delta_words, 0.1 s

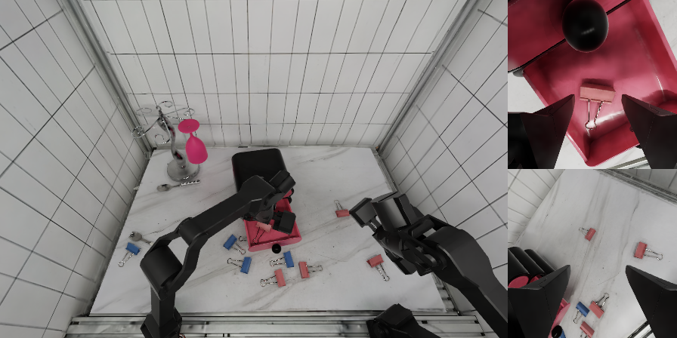R 322 568 256, 13 82 56, 64 36 -68, 67. L 33 679 337, 7 98 19, 94 0 -34, 58. Camera 802, 0 77 64, 100 0 0

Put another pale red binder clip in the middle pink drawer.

R right 0 L up 14 open 12
